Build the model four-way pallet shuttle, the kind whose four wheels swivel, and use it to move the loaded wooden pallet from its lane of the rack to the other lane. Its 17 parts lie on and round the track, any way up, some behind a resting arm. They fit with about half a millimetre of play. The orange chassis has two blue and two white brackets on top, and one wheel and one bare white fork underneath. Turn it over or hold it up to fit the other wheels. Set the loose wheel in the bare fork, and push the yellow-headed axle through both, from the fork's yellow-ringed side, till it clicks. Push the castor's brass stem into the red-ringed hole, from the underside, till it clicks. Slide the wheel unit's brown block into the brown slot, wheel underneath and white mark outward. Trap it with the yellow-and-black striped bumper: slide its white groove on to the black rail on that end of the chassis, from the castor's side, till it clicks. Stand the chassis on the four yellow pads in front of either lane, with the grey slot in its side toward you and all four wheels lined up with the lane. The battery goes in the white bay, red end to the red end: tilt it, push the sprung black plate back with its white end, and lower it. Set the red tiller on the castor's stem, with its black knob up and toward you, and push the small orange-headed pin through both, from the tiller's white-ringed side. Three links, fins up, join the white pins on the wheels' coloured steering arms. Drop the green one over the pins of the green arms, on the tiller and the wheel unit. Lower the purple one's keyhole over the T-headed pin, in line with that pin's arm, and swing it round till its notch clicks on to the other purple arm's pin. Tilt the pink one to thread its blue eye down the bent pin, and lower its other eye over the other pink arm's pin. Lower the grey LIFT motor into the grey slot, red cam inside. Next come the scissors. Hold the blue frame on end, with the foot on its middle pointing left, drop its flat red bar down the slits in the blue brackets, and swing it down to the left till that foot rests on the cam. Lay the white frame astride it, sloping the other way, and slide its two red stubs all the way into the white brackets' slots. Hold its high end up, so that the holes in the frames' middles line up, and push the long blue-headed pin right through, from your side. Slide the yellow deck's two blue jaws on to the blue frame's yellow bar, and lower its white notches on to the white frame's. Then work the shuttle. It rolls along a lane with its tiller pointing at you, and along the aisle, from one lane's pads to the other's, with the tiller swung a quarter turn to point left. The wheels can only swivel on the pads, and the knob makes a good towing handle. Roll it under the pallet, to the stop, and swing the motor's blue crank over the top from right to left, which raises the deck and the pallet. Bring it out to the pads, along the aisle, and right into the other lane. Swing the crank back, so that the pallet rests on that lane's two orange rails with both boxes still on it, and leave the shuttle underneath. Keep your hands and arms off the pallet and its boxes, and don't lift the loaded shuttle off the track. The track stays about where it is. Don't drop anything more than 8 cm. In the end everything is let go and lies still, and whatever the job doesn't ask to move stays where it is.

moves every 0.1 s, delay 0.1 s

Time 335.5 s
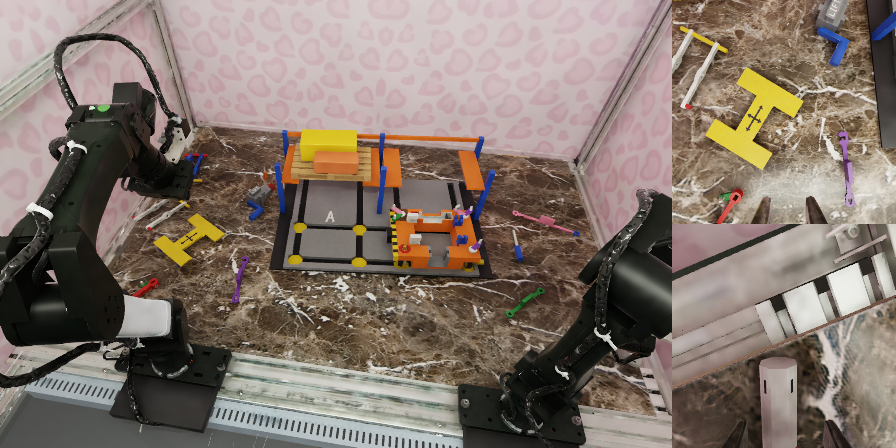C547 R634681335522597485448499415042 L429636395507591541599500483020

R503507503
R502505503
R502503503
R501501503
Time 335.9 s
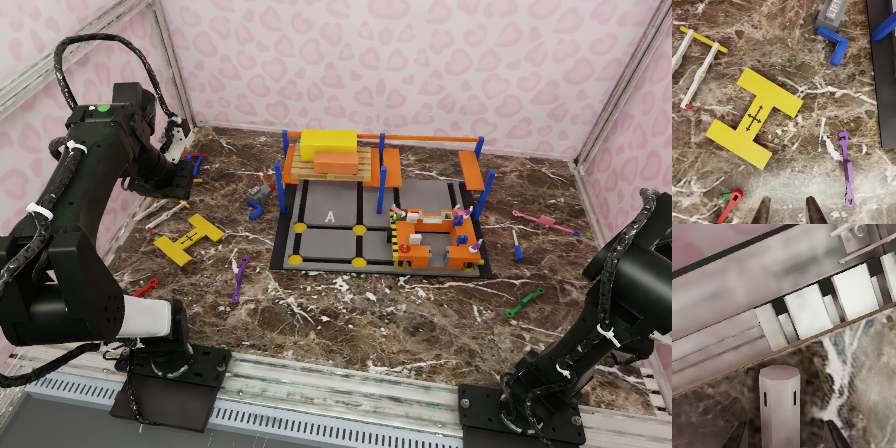C547 R634683335522597486448499414042 L429636395507591541599500483020

R501500503
R500500503
R500500502
R500500502
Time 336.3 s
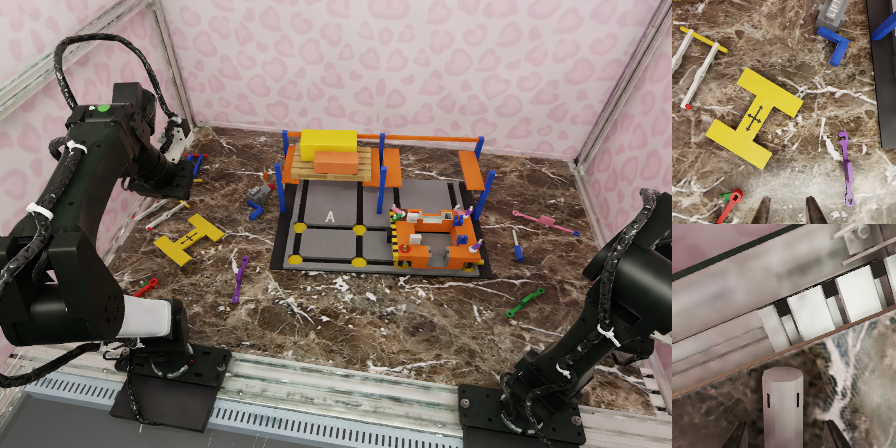C547 R635683335522596486449499414042 L429636395507591541599500483020

R499501502
R499500502
hold
hold
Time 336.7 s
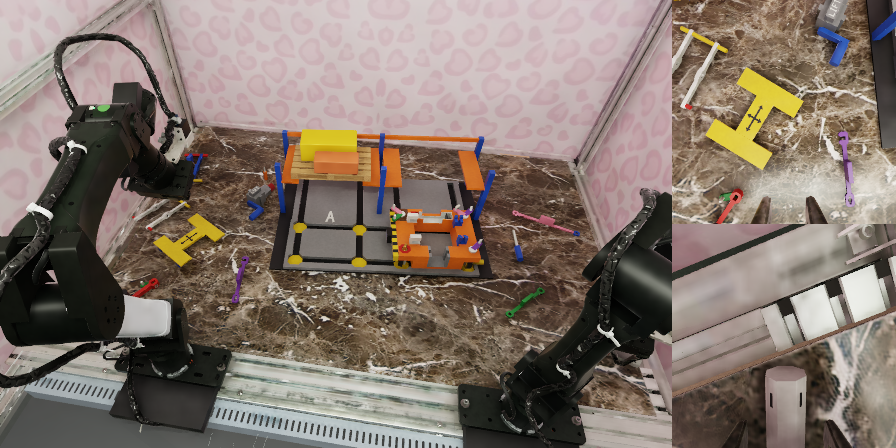C547 R635683336522597487449500414042 L429636395507591541599500483020

hold
R500500500500500500460
R500500500500500500460
R500500500500500500479
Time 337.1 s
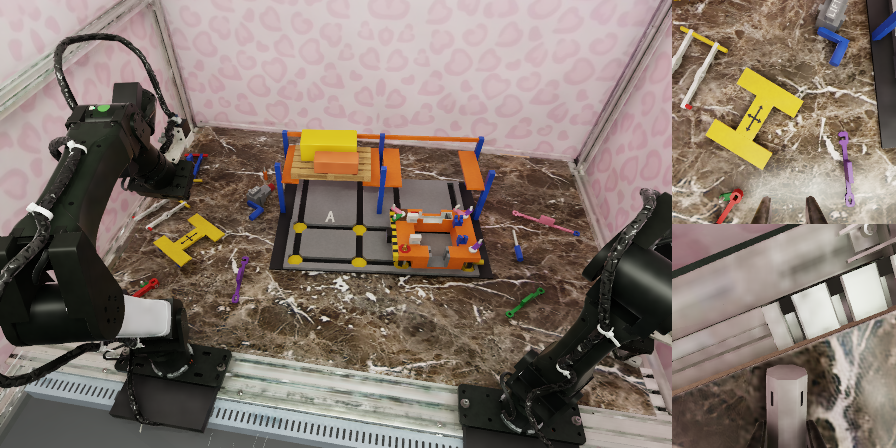C547 R634683336522597487449500414020 L429636395507591541599500483020

R500500500500500500482
R500500500500500500482
R500500500500500500482
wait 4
R500488501
R499477503
R499471513501498500490
R501467523503496500490
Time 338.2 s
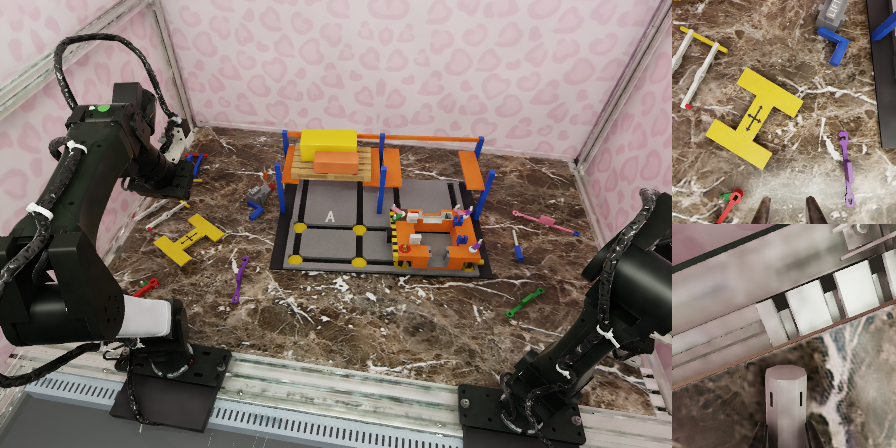C547 R634681336521597486449499414020 L429636395507591541599500483020

R497473532504495501490
R493479535503496502490
R489483535503496503490
R488486535502497504490
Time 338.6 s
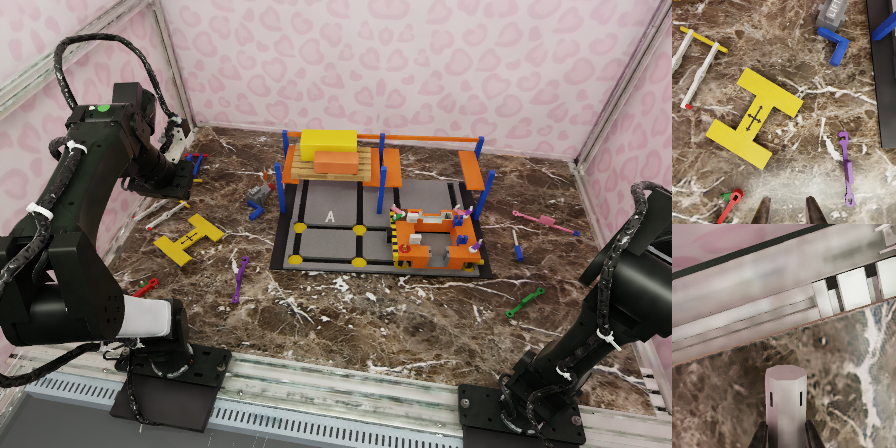C547 R634674346522597492456503410020 L429636395507591541599500483020

R487487534502498504490
R486487534502498504490
R484486534503498504490
R483486533503498504490
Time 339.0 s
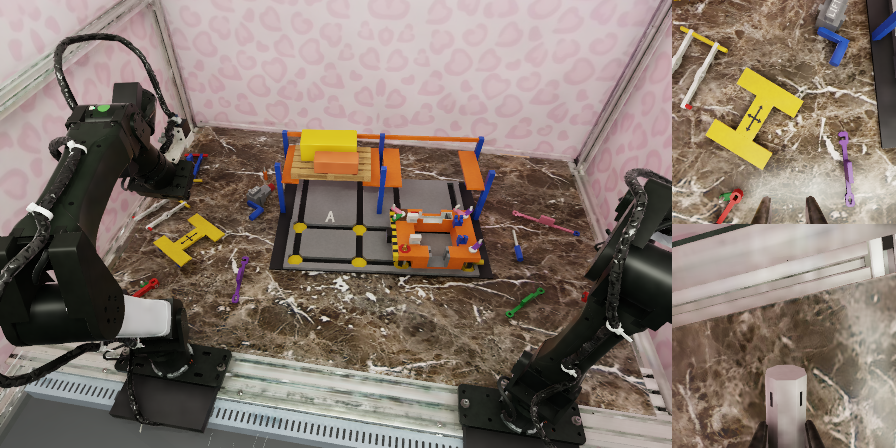C547 R630670357520598496462504408020 L429636395507591541599500483020

R481486533502498504490
R480487532502498504490
R478487531501498504490
R477487530501498504490
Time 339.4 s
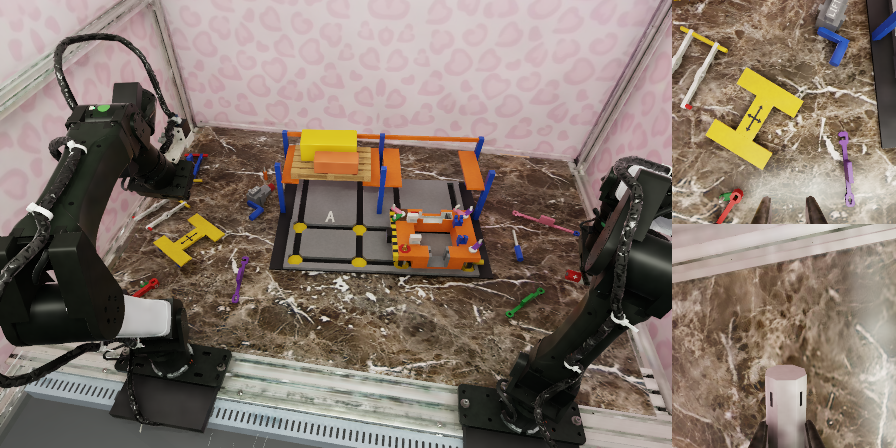C547 R625667368517599500467505406020 L429636395507591541599500483020

R475487529501498504490
R474487528501498505490
R472488526501498505490
R472488525500498505490
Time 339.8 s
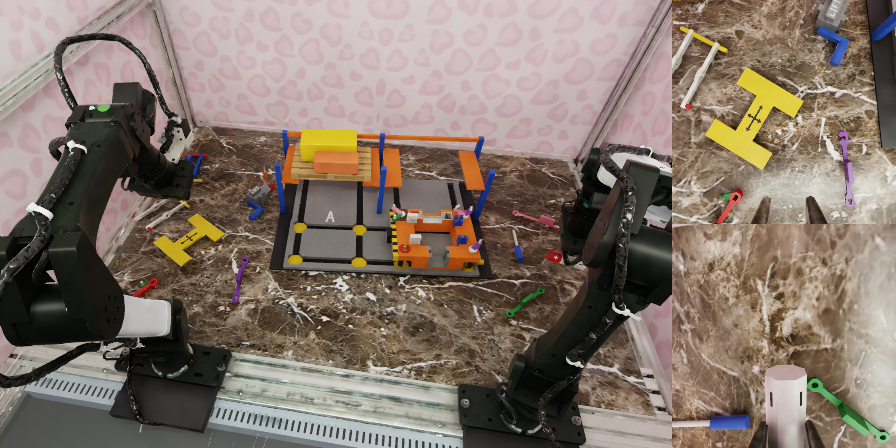C547 R617664378514599502473506404020 L429636395507591541599500483020

R470488523500498504490
R469488522500498504490
R467488521499498504490
R467488520499498505490
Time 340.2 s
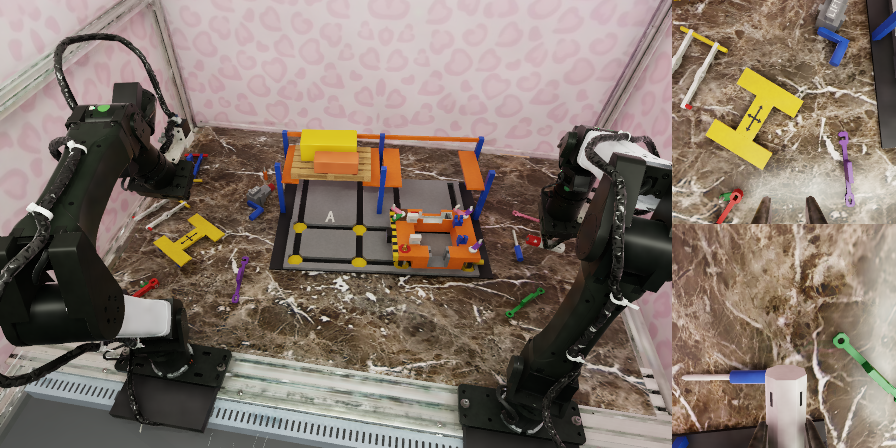C547 R608661386510599504478507403020 L429636395507591541599500483020

R467488519499498505490
R466489516499498505490
R464489514498498504490
R463489514498498504490
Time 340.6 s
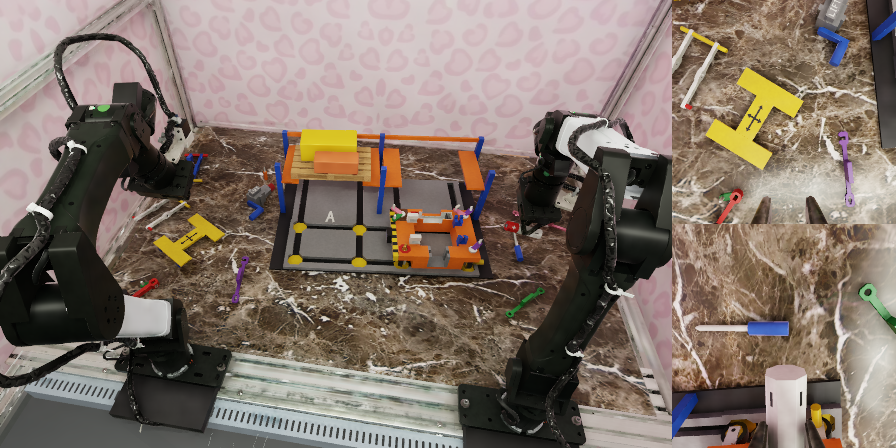C547 R598659393507600505483506402020 L429636395507591541599500483020

R463489512498498504490
R463489511498499504490
R463489508498499504490
R462489508497499504490
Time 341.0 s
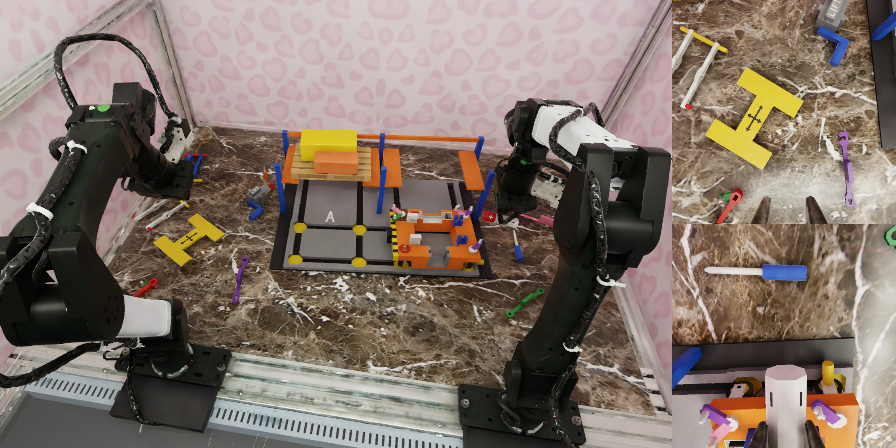C547 R586656398503600505488506401020 L429636395507591541599500483020

R461490505497498504490
R461490505497498504490
R461491502497498504490
R461490501496499504490
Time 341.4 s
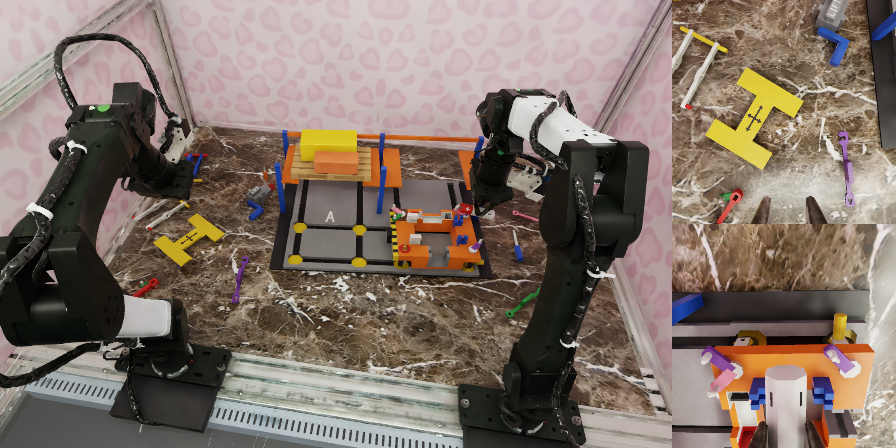C547 R574654401500600505493505400020 L429636395507591541599500483020

R461490499496499504490
R460491498496499504490
R467498504496499503490
R473505512496500502490
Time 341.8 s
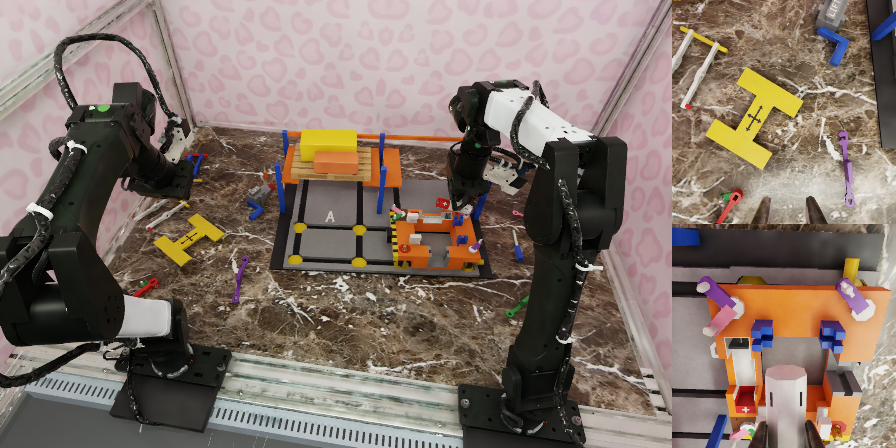C547 R562652403496600504498503400020 L429636395507591541599500483020

R483513519497501501490
R489517520497502501490
R493512515
R494509514
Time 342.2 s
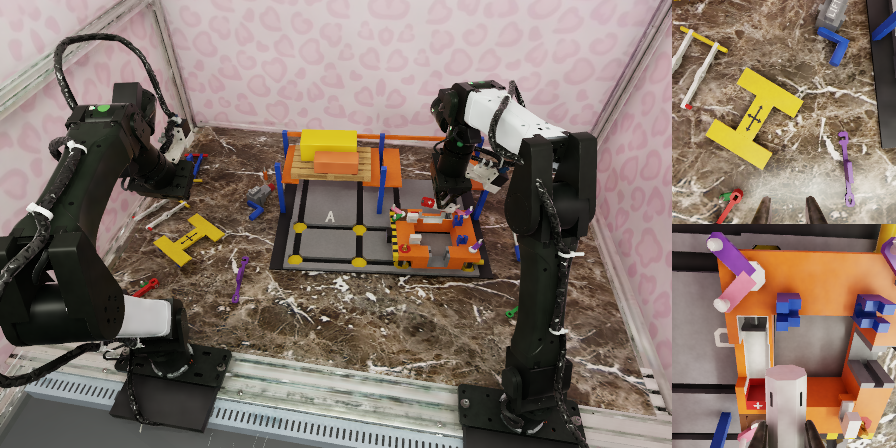C547 R557657408495600500498500400020 L429636395507591541599500483020

R494507512
R495506512
R495506512
R495504509
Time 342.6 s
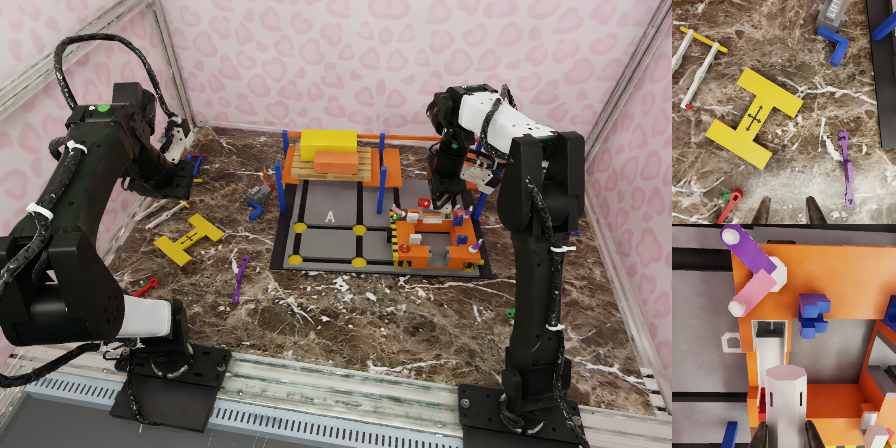C547 R556661412495600500498499400020 L429636395507591541599500483020

R497503507
R498504504
R499505504
R500508502
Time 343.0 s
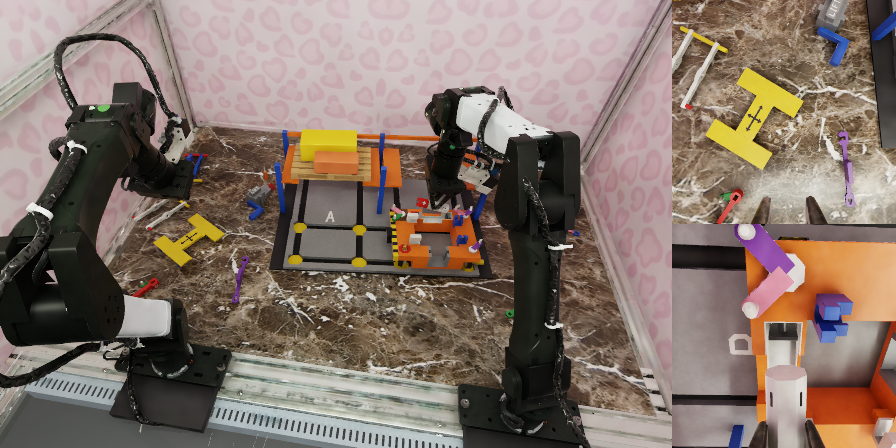C547 R556662414495600501498501400020 L429636395507591541599500483020

R500509500
R500508498
R499505499
R499504498
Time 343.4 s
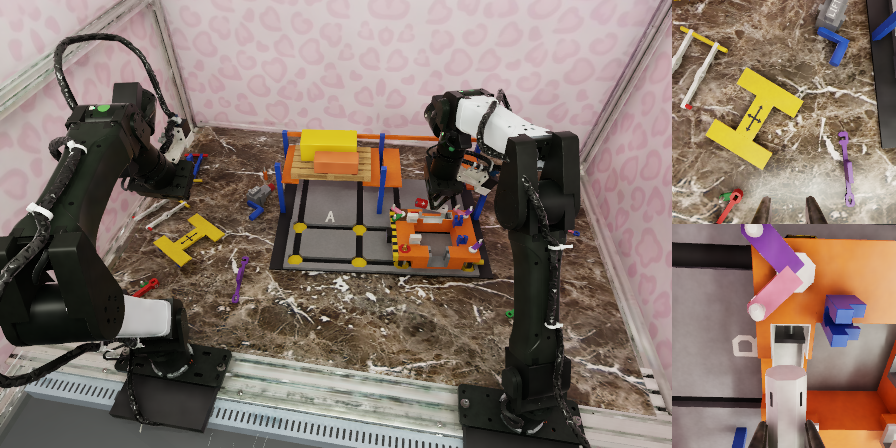C547 R556663414495600502498502400020 L429636395507591541599500483020

R499504498
R500504497
R500504497
R500503498
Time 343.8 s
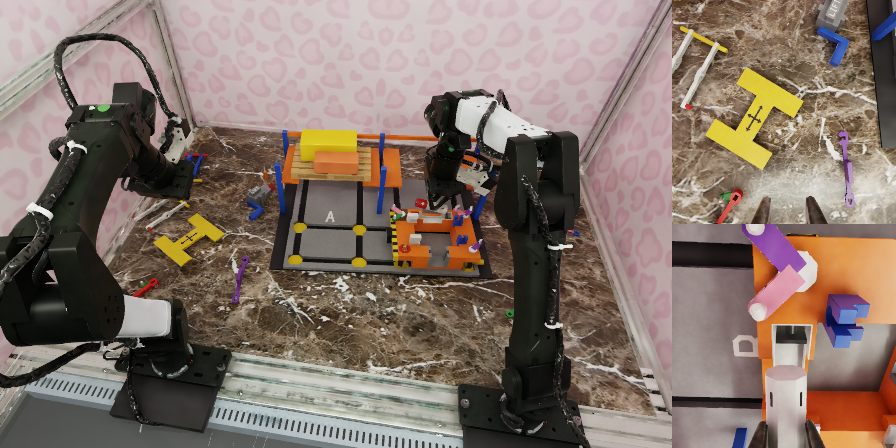C547 R556664414495600502498501400020 L429636395507591541599500483020

R499501498
hold
hold
hold
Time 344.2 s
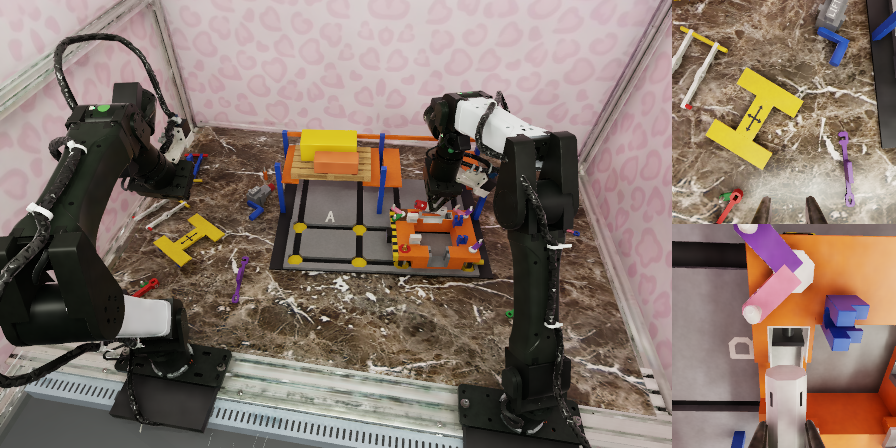C547 R555665414494600501497500400020 L429636395507591541599500483020

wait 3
R501502499
R501505500
R501508500
R500509501
R500509503
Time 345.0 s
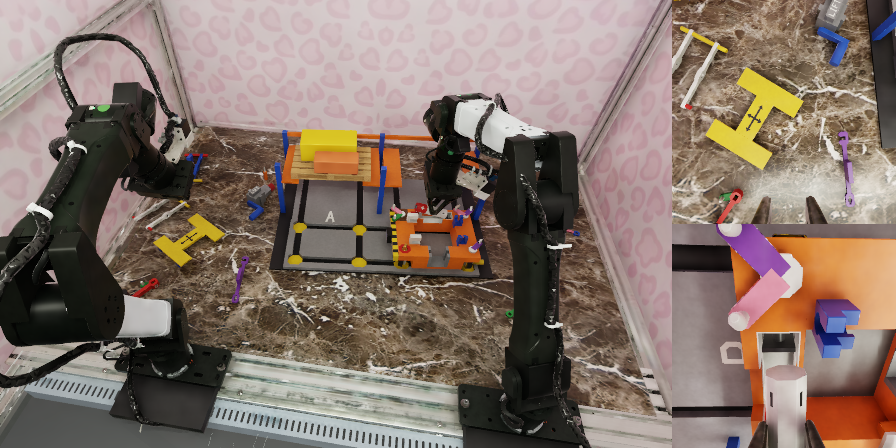C547 R556666413495600499497499400020 L429636395507591541599500483019

R500509504
R500506505
R501504505502500499490
R503503505
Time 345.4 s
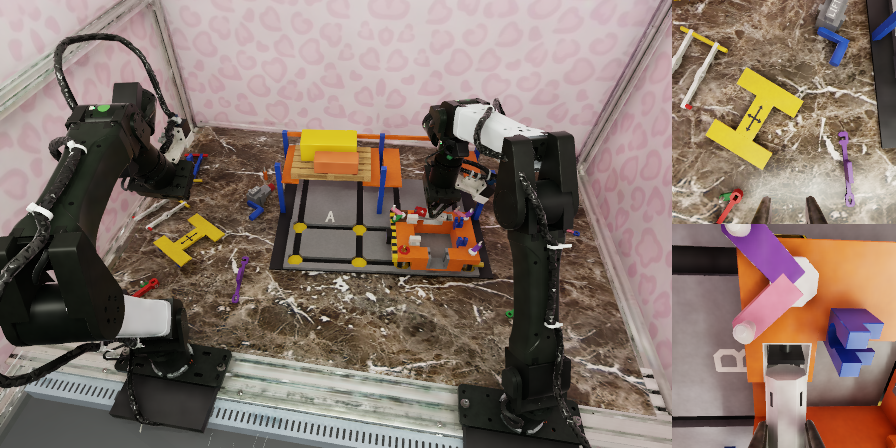C547 R556668412495600498497498400020 L429636395507591541599500483019

R505503504502500498490
R507503504502500497490
R508503504502500496490
R510502504502500496490
R509502504502500496490
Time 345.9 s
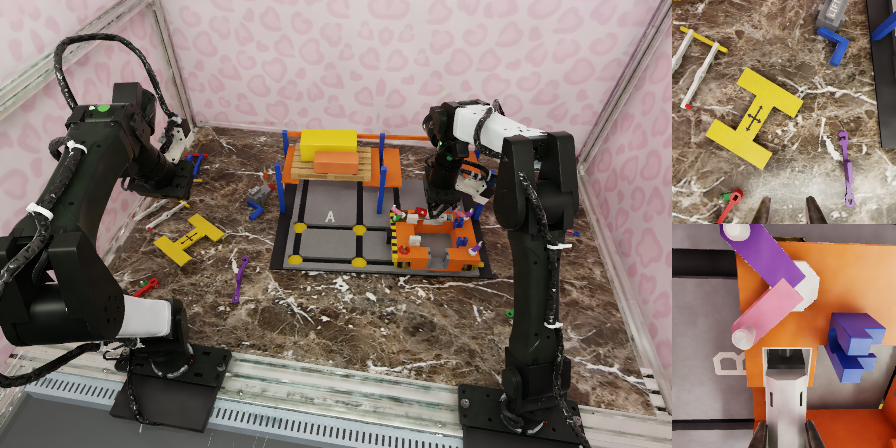C547 R556669412495600498497498400020 L429636395507591541599500483019

R508501504502500497490
R506501505502500497490
R506501504502500497490
R506501504502500497490
R506501504502500497490
R506501504502500497490
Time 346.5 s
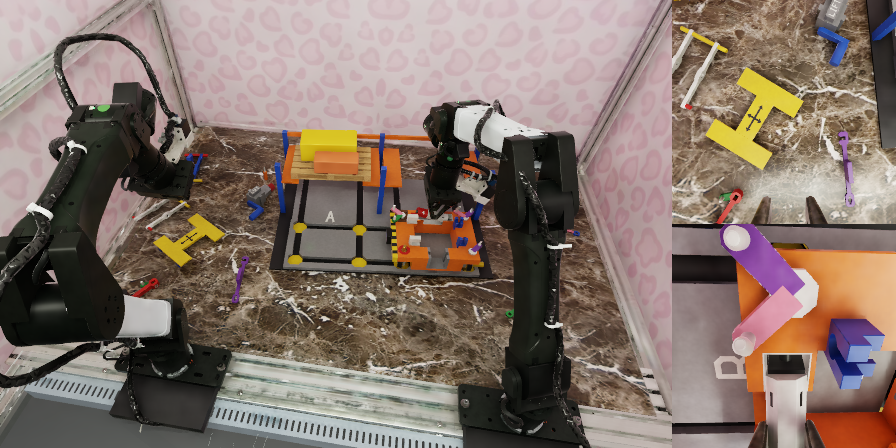C547 R557669413496600499497499400020 L429636395507591541599500483019

R506501503
R505500502
R504500501
R503499501
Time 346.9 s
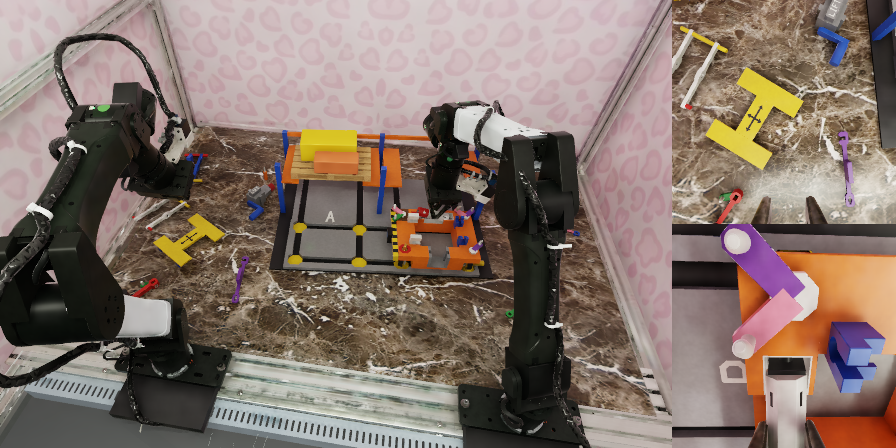C547 R557670413498600500497500400020 L429636395507591541599500483019

R502499501
R502499501
hold
hold
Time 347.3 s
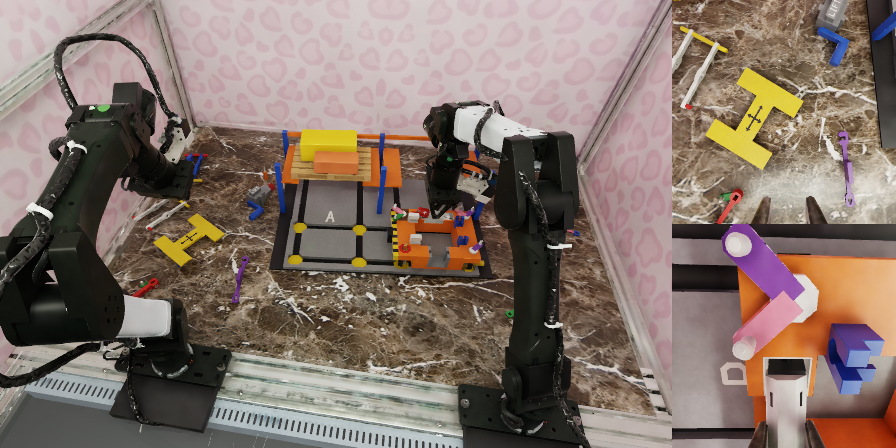C547 R558670413498600500497500400020 L429636395507591541599500483019

hold
hold
R502499500
R504499500
R504499500
R504499500
R503499500
R502499500
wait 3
R503499500
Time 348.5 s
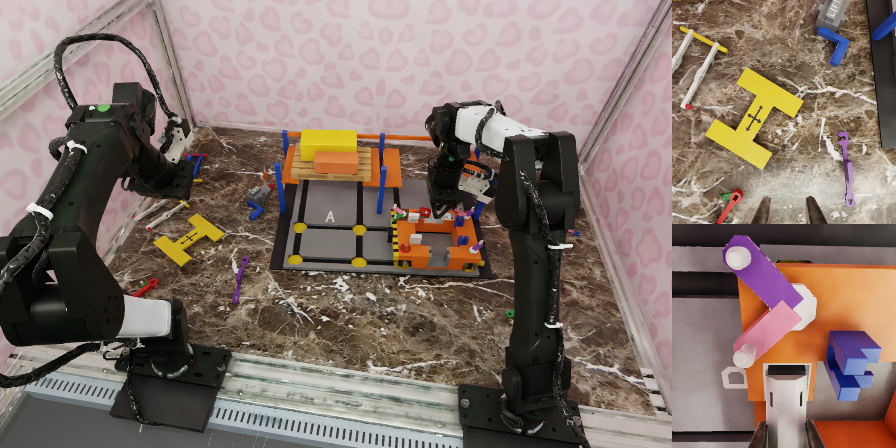C547 R559670413498600500496500400020 L429636395507591541599500483019

R504499500
R503499500
R502499500
hold
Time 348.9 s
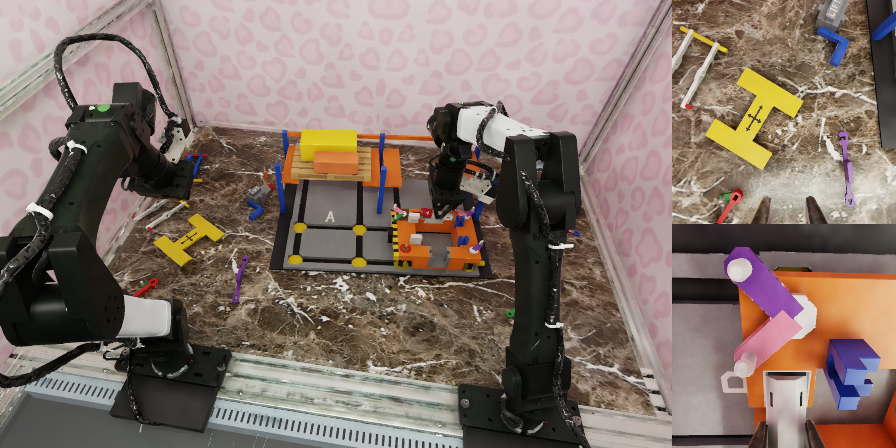C547 R560670413498600499497499400020 L429636395507591541599500483019

hold
R500498501
R500498501
R500498501
R500498501
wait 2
R499499500500500498490
R497500499500499495490
R497501500500499492490
R497502500500500490490
R498503500500500489490
R498505500499501489490
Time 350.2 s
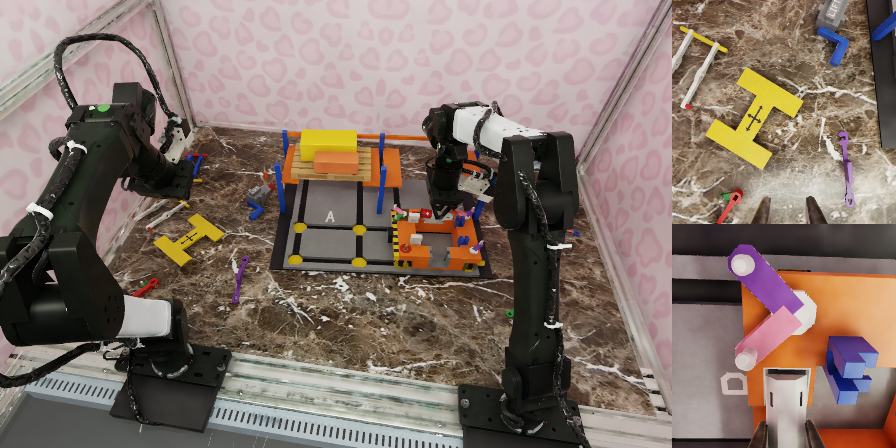C547 R559670413504600500498500400020 L429636395507591541599500483019

R498506501499501489490
R498507501498501488490
R498508501498501488490
R498510500498500488490
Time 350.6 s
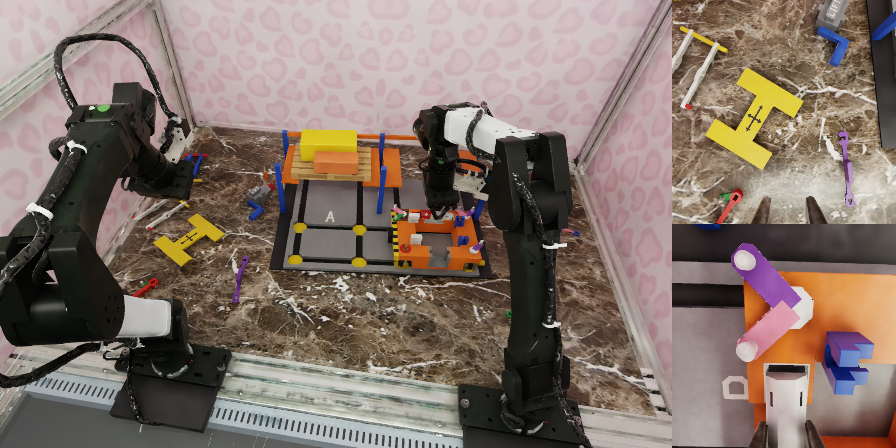C547 R559670413513599501497501400020 L429636395507591541599500483019

R498511500498500488490
R498513500498500488490
R498513500497500490490
R499514500497500493490
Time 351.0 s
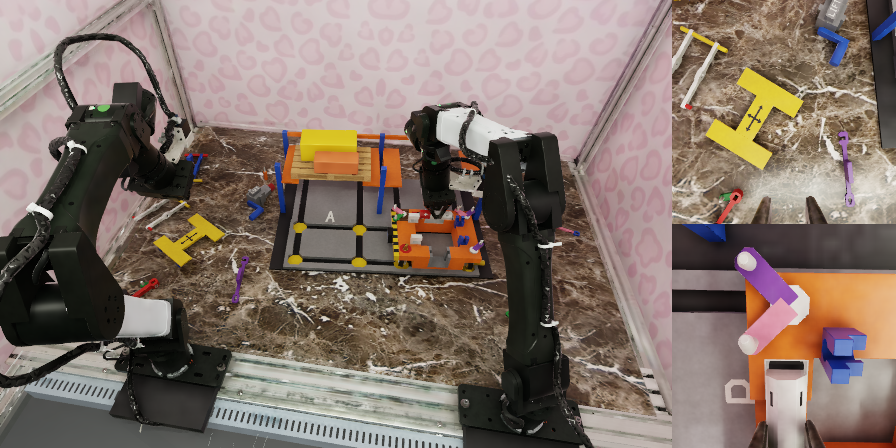C547 R559670413520598502496503400020 L429636395507591541599500483019

R499513500497499495490
R497512500497499497490
R497511500497499497490
R497511499497499497490
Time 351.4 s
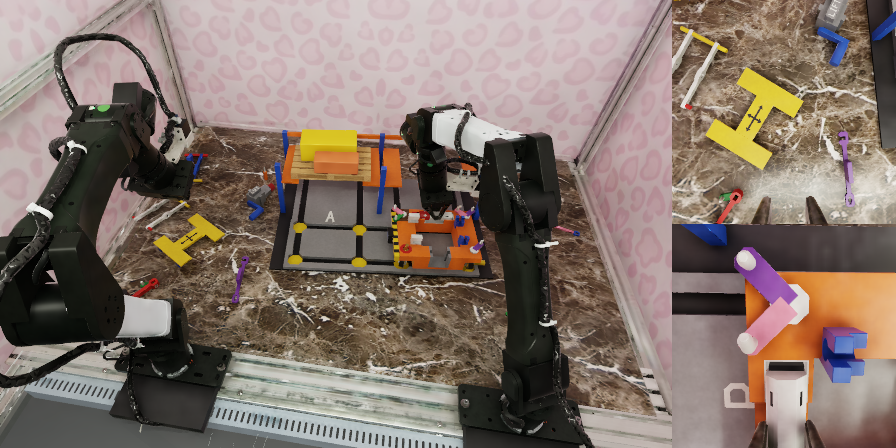C547 R559671413524597501496502400020 L429636395507591541599500483019

R497509499497499498490
R497505500
R498501500
R498500499
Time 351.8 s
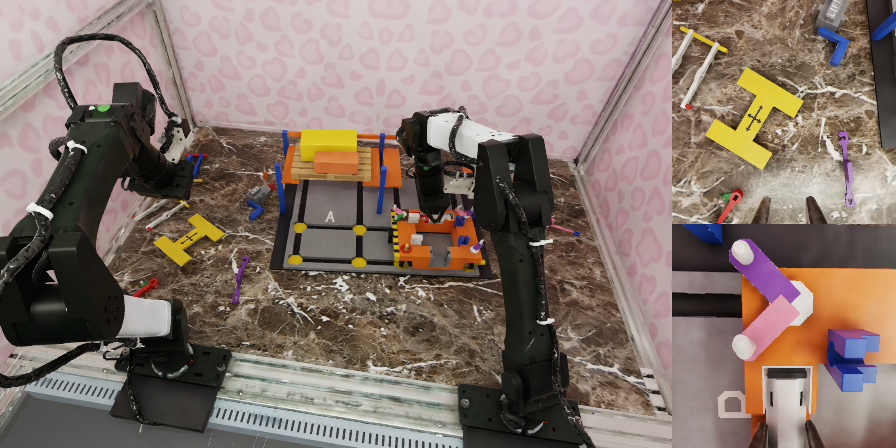C547 R559673413526596499497500400020 L429636395507591541599500483019

R498500499
hold
R497500500
R495500500
R495499500
R496499500
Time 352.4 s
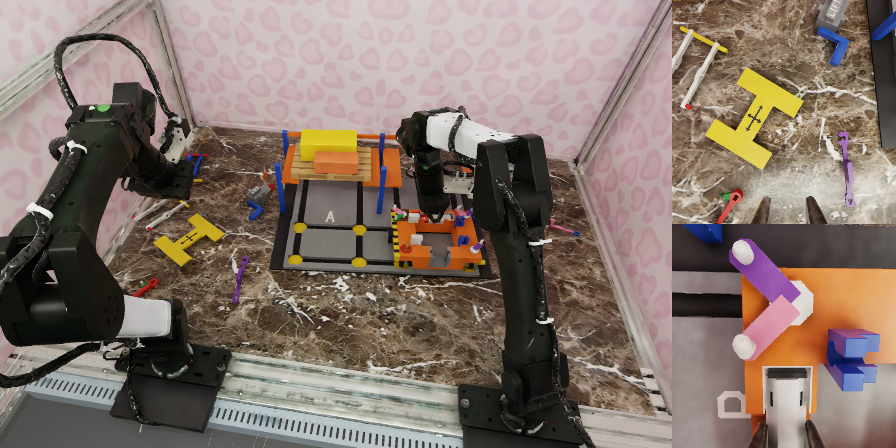C547 R559673413526596499497500400020 L429636395507591541599500483019

R495500500
R494500500
R494500500
R495500500
R495500500
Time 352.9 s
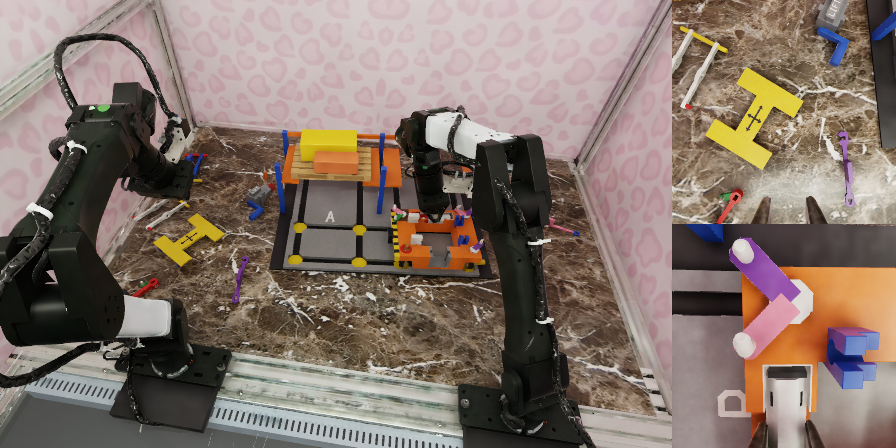C547 R559673413527596499497499400020 L429636395507591541599500483019

R496500500
R496500500
R497500500
R497500500
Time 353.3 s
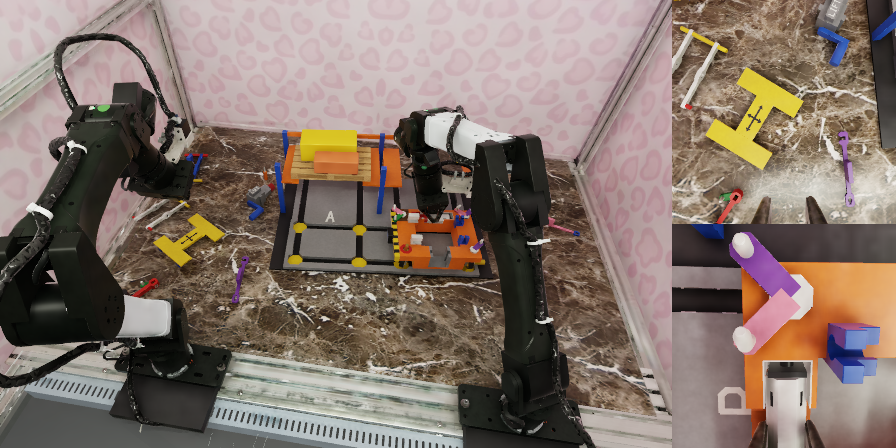C547 R558673413527596499497499400020 L429636395507591541599500483019

R498500499
R498500499
R498500499
R498500499
R498500499
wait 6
R499500500500500501514
R498500500500500501513
R499500499500500501511
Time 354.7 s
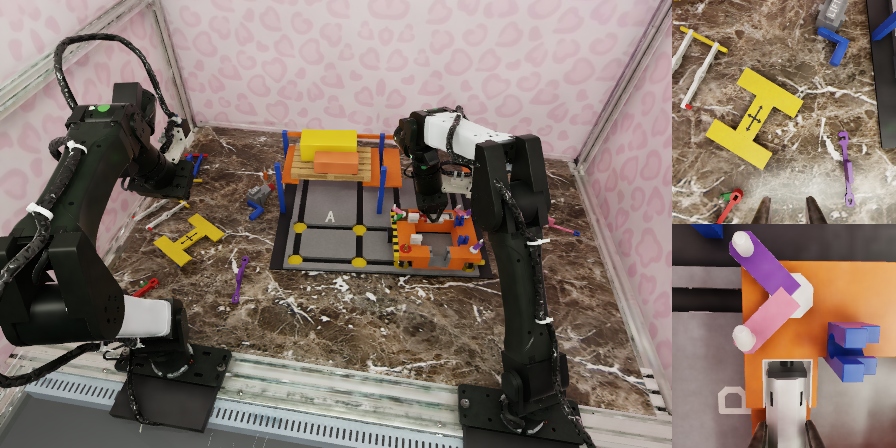C547 R558673414526596499497500400025 L429636395507591541599500483019

R500499498
R502499497
R503498498
R501489499
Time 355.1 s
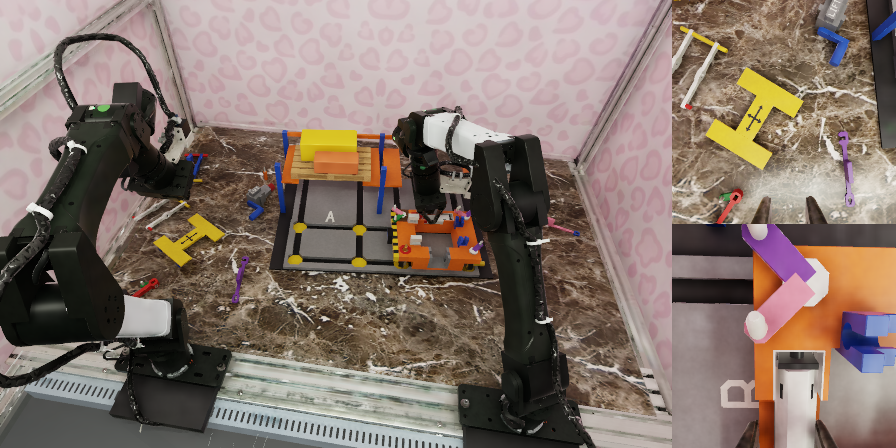C547 R557674414525597500497501400030 L429636395507591541599500483019

R499479499500500498500
R496467500
R492459500
R495470497
R501486493496500497500
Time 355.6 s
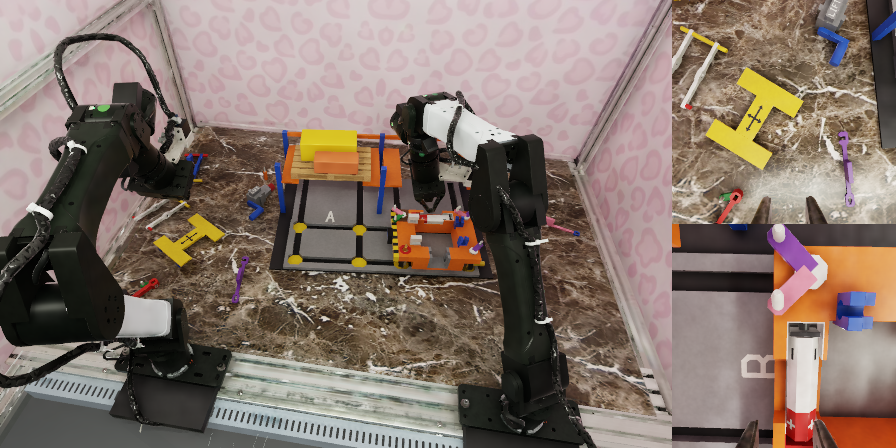C547 R554664416524597504497504400030 L429636395507591541599500483019

R505500491494501497500
R505502495496501497500
R504500498
R504499500
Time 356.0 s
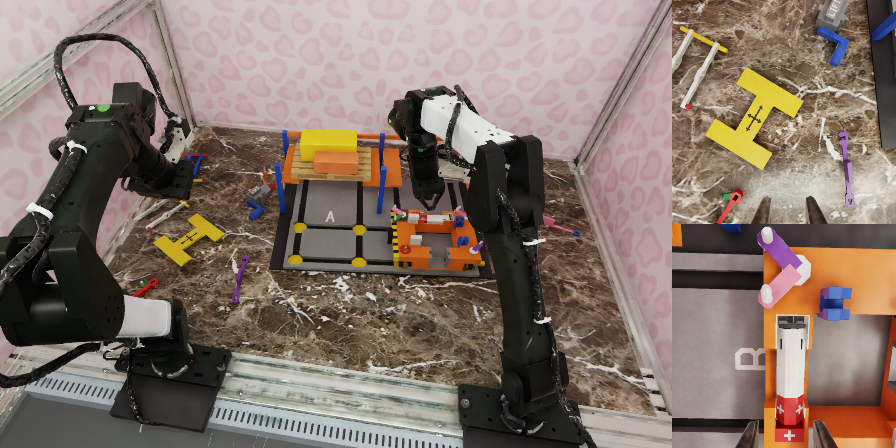C547 R554663414525597500497501400030 L429636395507591541599500483019

R504499500
R503499501
R503500501
R503500501
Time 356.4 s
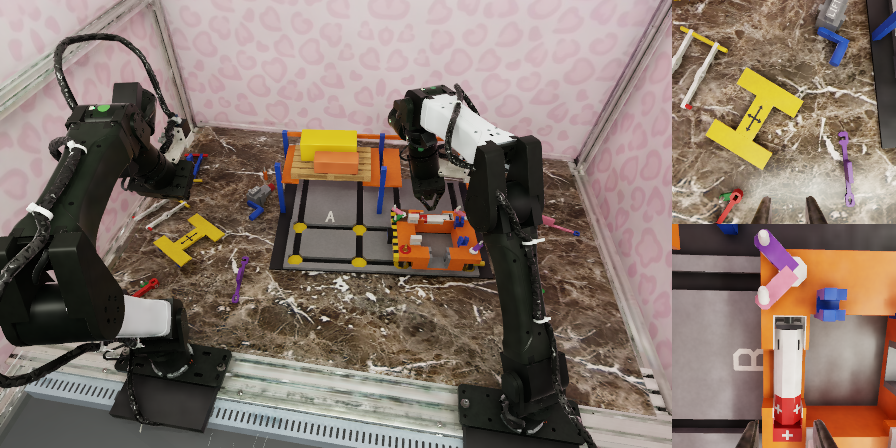C547 R554662414526597499497500400030 L429636395507591541599500483019

R503500501
hold
hold
hold
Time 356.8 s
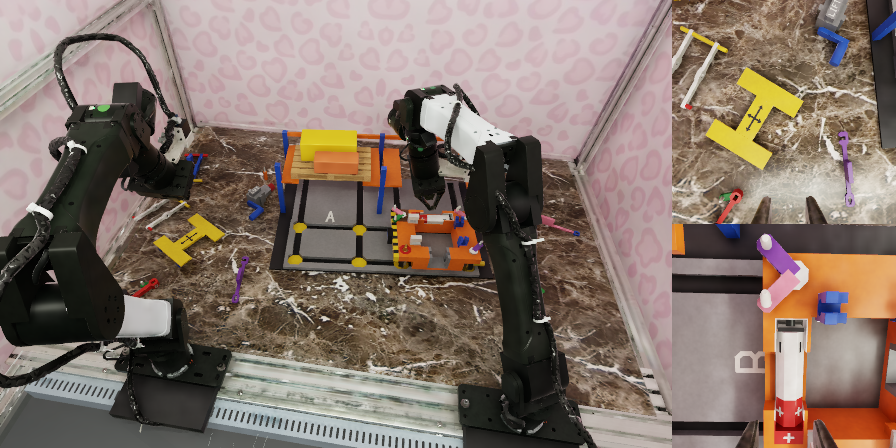C547 R554662414527596500497500400030 L429636395507591541599500483019

hold
R510493497499495502500 L492509499497502504511
R521485495499491503500 L484519498494505508511
R530477490499485505500 L476529495490508512506
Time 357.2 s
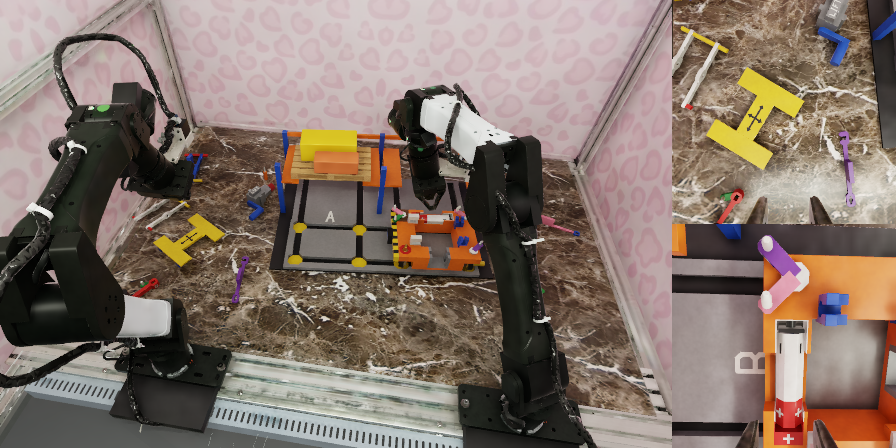C547 R556663413527596499499499400030 L428637395506591541599501483026

R534465489501481508500 L472536493486510514500
R523464493504482509500 L477528494489510512500
R518465492504479510500 L476527492489512512500
R518471488503476510500 L474528489488513512500
